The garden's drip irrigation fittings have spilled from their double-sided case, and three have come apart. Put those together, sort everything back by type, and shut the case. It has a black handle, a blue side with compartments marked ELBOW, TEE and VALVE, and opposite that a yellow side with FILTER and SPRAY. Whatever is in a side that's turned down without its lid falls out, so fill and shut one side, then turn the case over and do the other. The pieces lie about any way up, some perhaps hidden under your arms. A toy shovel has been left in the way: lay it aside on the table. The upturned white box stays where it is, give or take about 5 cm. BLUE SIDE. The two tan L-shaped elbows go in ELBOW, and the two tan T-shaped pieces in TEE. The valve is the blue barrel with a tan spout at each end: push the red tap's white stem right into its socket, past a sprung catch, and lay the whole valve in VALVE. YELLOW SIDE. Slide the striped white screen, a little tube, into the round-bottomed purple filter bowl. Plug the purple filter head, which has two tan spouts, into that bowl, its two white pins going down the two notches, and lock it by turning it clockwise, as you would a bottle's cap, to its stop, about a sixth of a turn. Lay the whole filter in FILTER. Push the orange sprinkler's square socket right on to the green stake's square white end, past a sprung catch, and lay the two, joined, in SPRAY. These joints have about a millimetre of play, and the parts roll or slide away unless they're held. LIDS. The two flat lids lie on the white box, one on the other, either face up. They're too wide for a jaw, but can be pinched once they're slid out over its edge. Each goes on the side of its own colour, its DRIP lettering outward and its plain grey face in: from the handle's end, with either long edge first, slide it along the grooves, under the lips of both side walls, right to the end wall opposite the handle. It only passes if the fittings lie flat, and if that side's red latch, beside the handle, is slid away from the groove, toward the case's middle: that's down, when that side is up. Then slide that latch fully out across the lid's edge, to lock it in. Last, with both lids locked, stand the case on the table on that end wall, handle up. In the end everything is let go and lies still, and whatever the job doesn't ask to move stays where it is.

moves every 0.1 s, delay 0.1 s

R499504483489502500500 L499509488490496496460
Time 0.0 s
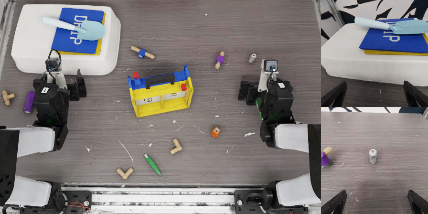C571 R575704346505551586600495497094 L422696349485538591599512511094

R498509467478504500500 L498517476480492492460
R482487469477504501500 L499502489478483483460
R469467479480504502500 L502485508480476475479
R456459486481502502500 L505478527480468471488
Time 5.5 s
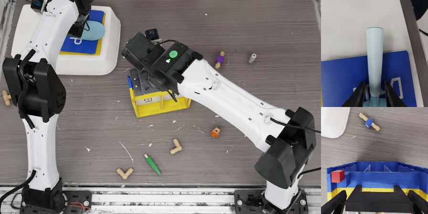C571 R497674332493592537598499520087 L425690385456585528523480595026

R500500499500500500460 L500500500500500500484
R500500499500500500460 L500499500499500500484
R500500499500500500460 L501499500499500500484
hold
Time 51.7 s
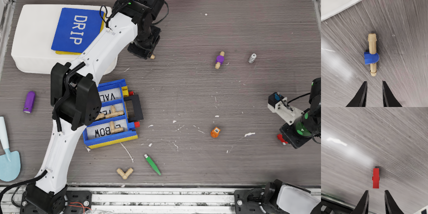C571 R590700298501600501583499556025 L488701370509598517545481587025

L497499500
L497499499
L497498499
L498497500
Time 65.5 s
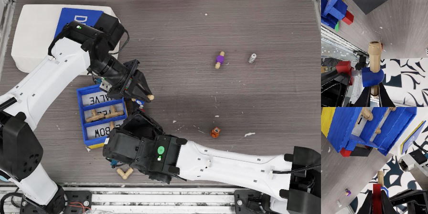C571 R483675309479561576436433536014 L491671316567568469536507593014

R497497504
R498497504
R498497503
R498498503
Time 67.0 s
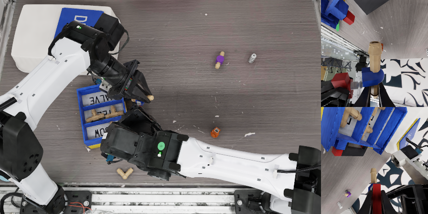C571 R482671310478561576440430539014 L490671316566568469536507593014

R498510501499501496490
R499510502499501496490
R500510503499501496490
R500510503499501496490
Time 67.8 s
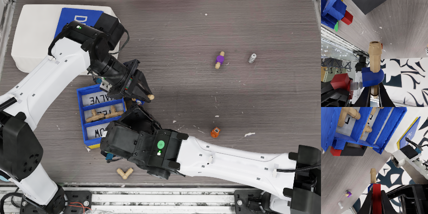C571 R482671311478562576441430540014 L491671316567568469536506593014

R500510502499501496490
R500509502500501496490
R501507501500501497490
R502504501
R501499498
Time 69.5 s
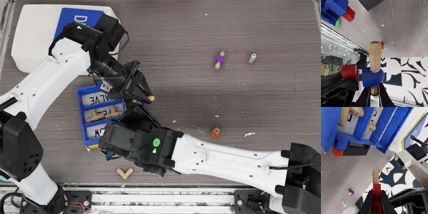C571 R483673312482563576441432543014 L491670315568566468536508593014

R513500514503506496490 L492501484491499506490
R515500517504507496490 L491501481490499507490
R518500519505508495490 L490501479489499507490
R516500518504507496490 L490501483491500507490
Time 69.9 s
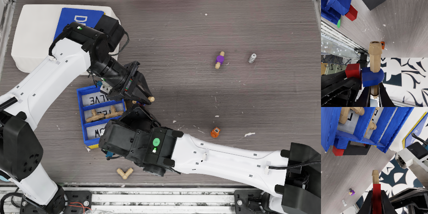C571 R483674312483563576441432544014 L491670315568565467536510593014

R515500517504506496490 L491501484491500506490
R514500517504506497490 L491501485493500506490
R513500516503506497490 L492501487494500506490
R507501511501503499490 L495502495498500504490
R501501506500501501490 L497502503503500502490
R499501504 L497502505504500502490
R498500502499500501490 L497502506504500502490
R498500502 L498502505504500502490
R498500502 L498502504504500502490
R498500502 L498502504504500502490
R498500502 L498502505504500502490
R498500502 L498502504504500502490
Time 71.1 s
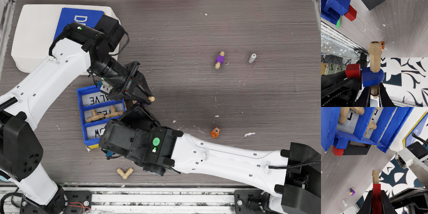C571 R483674312483563575441432544014 L491670315568566467536509593014

R498500502 L498501504504500502490
L499501504503500501490
L499500503
L499499502
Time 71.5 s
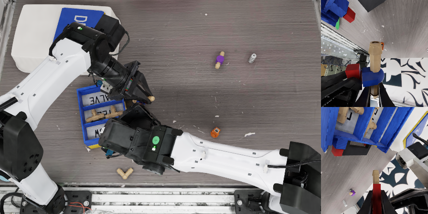C571 R483674313484564575442432545014 L491671315568566468536508593014

L499499502
hold
hold
hold
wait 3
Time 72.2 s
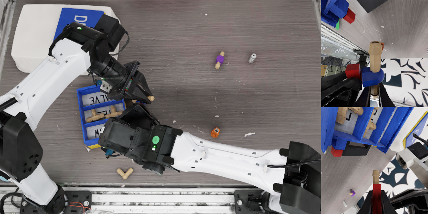C571 R483674313483564575442432545014 L491671315567567468536508593014

hold
R500500499501499500514
R500499499501499500514
R500500500501499500512
L503497498
L504496496498501498490
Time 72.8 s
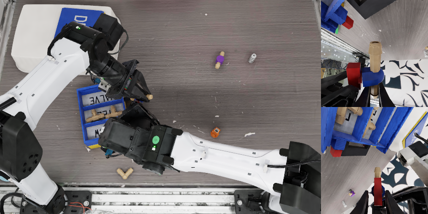C571 R483674313483564575442432544026 L490672317566569471535506593014

L504496496498501498490
R504502499500501499500 L504496496498501498490
R507503498499502498500 L503496496498500498490
R509500489498504497500 L502497497
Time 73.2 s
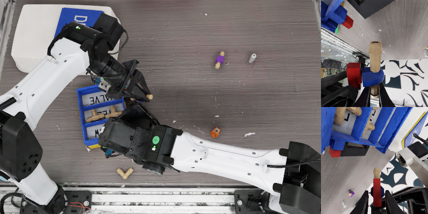C571 R483674313483563576442432544026 L490672317566569471535506593014

R511498480497505497500 L502498497
R507501461491504495500 L500500498499500500490
R499505442486501494500 L498502499500500502490
R493525419465495488500 L479509515505493509490
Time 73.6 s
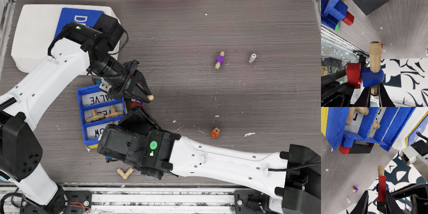C571 R484673308486565574442434547026 L490671316567568469536507593014

R491548406445492481500 L460515529509486517490
R486558412436490479500 L433516546517469528490
R483556416434489479500 L413516558524454536490
R484555437447492484500 L417514550525454535490
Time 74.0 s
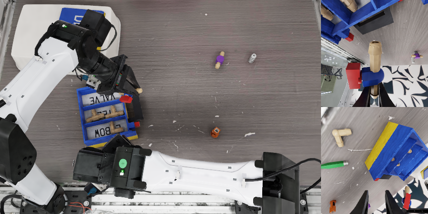C571 R473681285486591540431462562026 L479673323560579486520503598014

R484554456459494488500 L429512544525459531490
R498548476475497490500 L454520526515473521490
R504539488486499491500 L473527511506484513490
R506523492492500494500 L485522507502491507490
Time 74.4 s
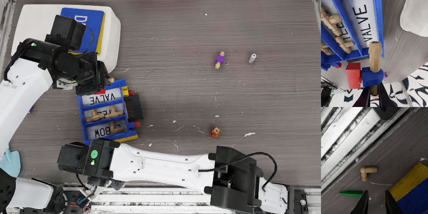C571 R467696275494600507425491566026 L461677331538591518489485598014

R506515493494500496500 L490513507502494505490
R507513493494500495500 L493505510504496504490
R508513493494500495500 L493504509503496504490
R507511493494500495500 L493504507503497503490
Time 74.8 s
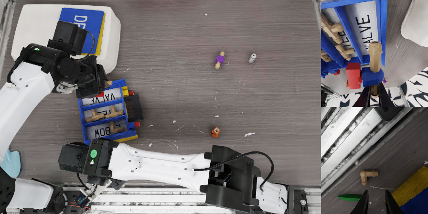C571 R467698275494600506425492566026 L460680331535592519486485598014

R508511493495500495500 L494504507503497503490
R508510494495500495500 L495504506502497503490
R507508496497500496500 L495503504501498502490
R506504497498500497500 L497502502
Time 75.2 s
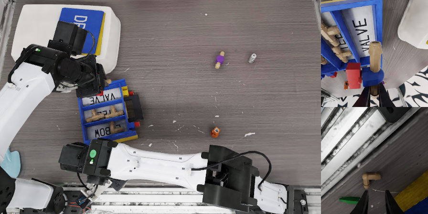C571 R467700274496600503425495566026 L459680332533592521484483597014

R504502498 L498502501
R503500499
hold
hold
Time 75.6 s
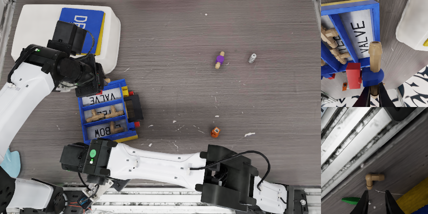C571 R469701273498600501425498566026 L458681333532592522483482597014

hold
hold
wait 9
R497499501500500501536 L503504501500501498490
R496499501500500502536 L505507503501502496490
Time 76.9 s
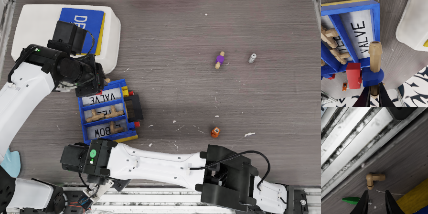C571 R469701273499600501425498566034 L458681333532592522483483597014

R494505501501500503520 L504514504501501495490
R492511501501500504500 L503518505501501494490
R493518501500500504500 L501519505502501496490
R494521501500501504500 L501517506502501498490
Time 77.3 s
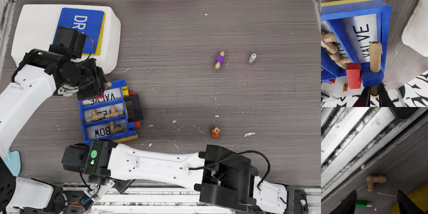C571 R469704273499600501425498566062 L458687332535592519483486597014

R495521501500500503500 L502513506503501499490
R496519500 L502511505
R495514500500500502500 L501508503502501499490
R497511500500500501500 L501506501501501500490
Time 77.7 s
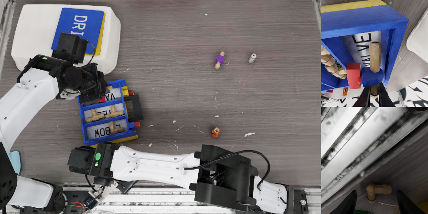C571 R470710273499600501425499566062 L458692331536592519483487598014

R495507500 L501502502
R496505500 L501500502
R496504500 L501500502
R496504500 L501499502
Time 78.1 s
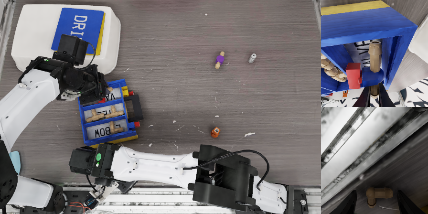C571 R470711273499600501425498566062 L458693331536592519483487598014

R496504500 L501499502
R496504500 L501499502
R497503500 L501499502
R497501500 L501499502
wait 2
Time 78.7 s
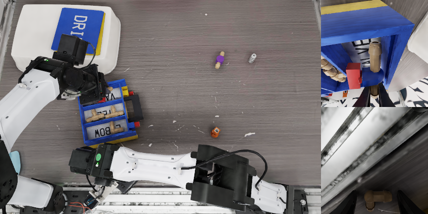C571 R470712273498600501425498566062 L458693332536591519483486598014

hold
hold
R500500500500501500460 L501499500500500500514
R500500500500501500460 L500499500500500500508
R500500500500500500460 L500500501500500500506
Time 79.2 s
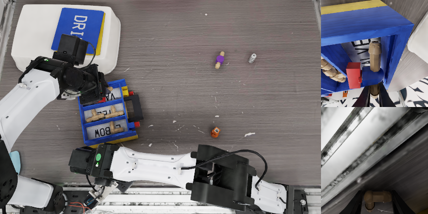C571 R470712273498600501425498566041 L458693332536591519483486598019

R500500500500500500464
R500500500500500500464
R500500500500500500464
hold
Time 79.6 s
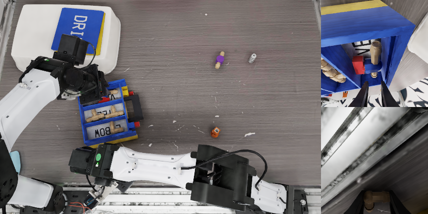C571 R470712273498600501425498566037 L458694332536591519483486598022

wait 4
R504486500499511500490 L498492494497501501500
R508471500498523500490 L497486487494502502500
R508459506497541505490 L493474487497511505500
R504446513496555511490 L489466489501519508500
R500442521497562516490 L476468507508534514500
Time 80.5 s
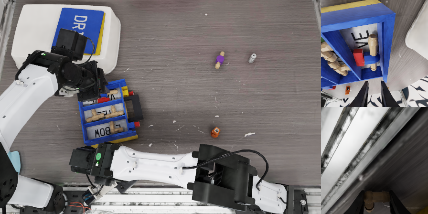C571 R471709273499600500441499581037 L458688332535592517489486598022

R499447524497564516490 L462474523513546519500
R497459525496563514490 L452484537515552523500
R493468526496563513490 L449491540514556525500
R490470529497563514490 L449491542515558526500
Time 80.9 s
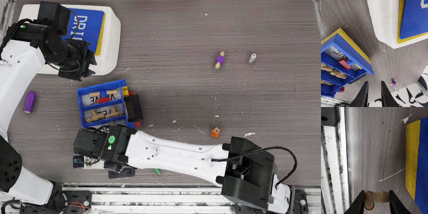C571 R471697280487599503498497600037 L448677344529594520529472591022

R485465533499564515490 L450488545516560526500
R479461536500564516490 L450488547516560526500
R476461538501564516490 L451489548516560526500
R476471538501563513490 L453493550517559526500
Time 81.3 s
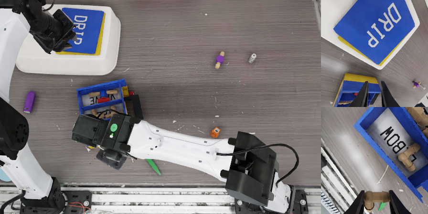C571 R467690288479597509554504584037 L433672363519595527577469556022

R478484538499562509490 L454495551518559526500
R477493535499554507490 L460502550517549523500
R476494533500547508490 L466508549516540520500
R480496526502532506490 L480516532509524512500
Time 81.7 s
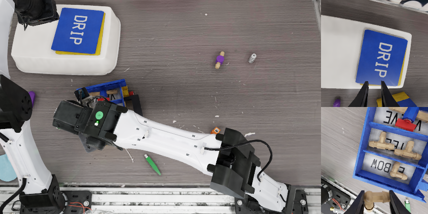C571 R456685298477595519589513544037 L419671381513592536598483506022

R483499520503519505490 L491520520504511506500
R493499514503510502490 L498513509501504502500
R499498511503506501490 L499506506
R502494509503505501490 L499505505
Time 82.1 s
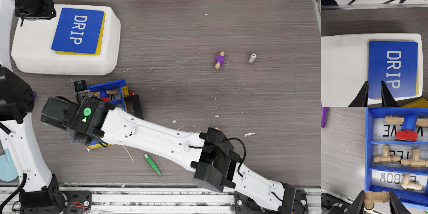C571 R450687301476594522595518527037 L415676386512592538599490492022

R502492509504504501490 L499504504
R501492509504503501490 L499502504
R501492510504503501490 L499501504
R501492508504502501490 L500501504
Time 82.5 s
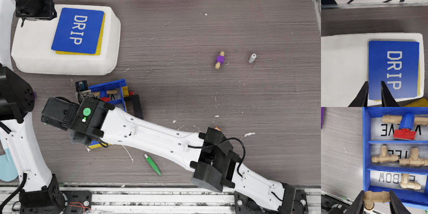C571 R450687302477594523595517525037 L415676387512592538599490491022

R501494507503502501490 L500501503
R501496504 L500501502
R500496501
R499497500
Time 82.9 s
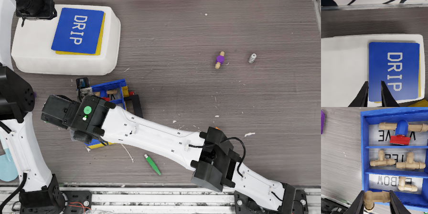C571 R451686304477594526596516524037 L415677387512591538599490491022

R499497499
R499497499
R499497499
R499497499
R499497499
R499497499
R499497499
R499497499
R499498499
R499497499
R499498499
R500498499
R500498499
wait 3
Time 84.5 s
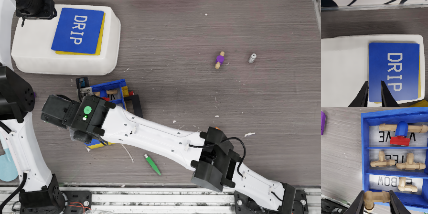C571 R450686304477594527596517524037 L415677388512591539599490491022

hold
hold
hold
R501502500
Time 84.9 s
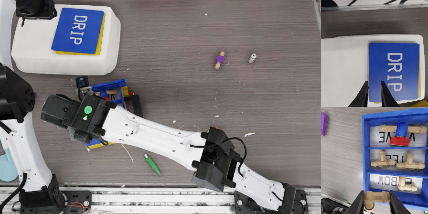C571 R450685304476593527596517524037 L415677388512591539599490491022

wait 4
R497507501
R495513503500499500490
R495523503
R495531504500499498490
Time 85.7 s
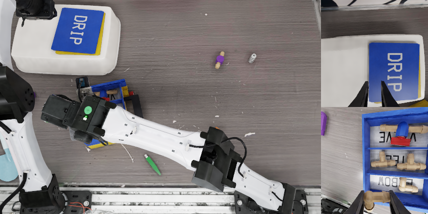C571 R450686304476593527596517524037 L415677388512591539599490491022

R497532503
R496526504500499499490
R500526502499499498490
R503521501499499497490
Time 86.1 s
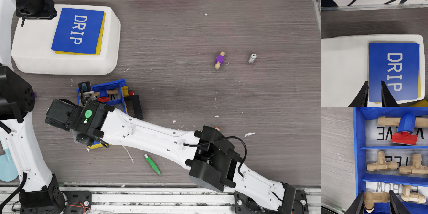C571 R450694304478594526596516524037 L415677388512591539599490491022

R502516502499499497490
R501510502
R500507502
R500507502
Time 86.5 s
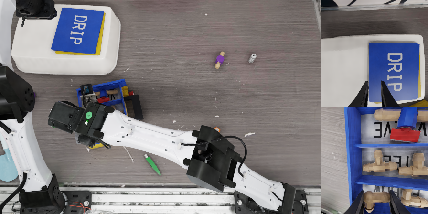C571 R451696304479594526596515524037 L415677388512591539599490491022

R500508502
R500508502
R500507502
R499507502
R499507502
R500507501
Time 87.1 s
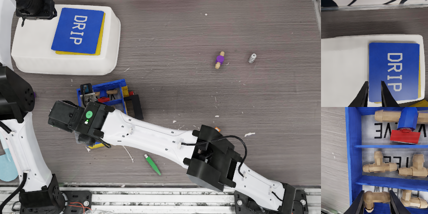C571 R451696304479594526596515525037 L415677388512591539599490491021

R501508500
R501505499
R501503499
hold
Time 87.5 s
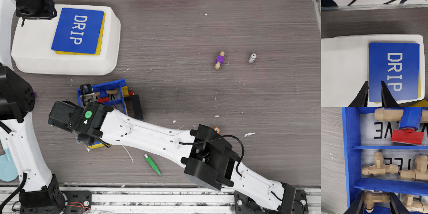C571 R450698304480595525596514525037 L415677388512591539599490491021

hold
hold
R501499500500500500514 L500505505503500500519
R500499500500500500511 L500509511506501500519
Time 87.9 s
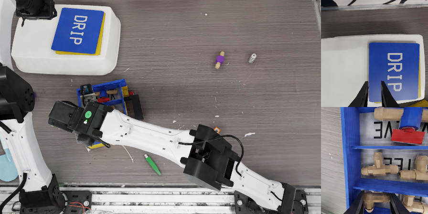C571 R450698304480595525596514525037 L415677388512592538599490491025

R503499499500500499510 L500514510506501500511
R505500498499500498500 L500507511508501501500
R511493497499500495500 L500500509508501501500
R515485497499499493500 L500493507508501501500
